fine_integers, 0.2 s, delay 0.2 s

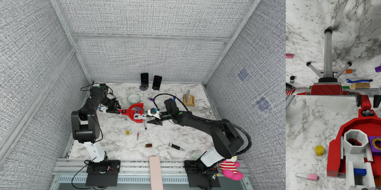R 266 27 145, 2 90 -44, 100 1 5, 38. L 338 236 134, 1 -51 -86, 100 -2 2, 37. Camera -100 82 882, 62 -2 -79, 0 -100 2
26553,2672,14496,-15174,-15794,-9983,3847,33827,23646,13431,19365,18854,-5080,3658

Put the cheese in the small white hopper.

26495,1369,13158,-15746,-15642,-9425,3854,33317,23855,14060,19374,18886,-5420,3682
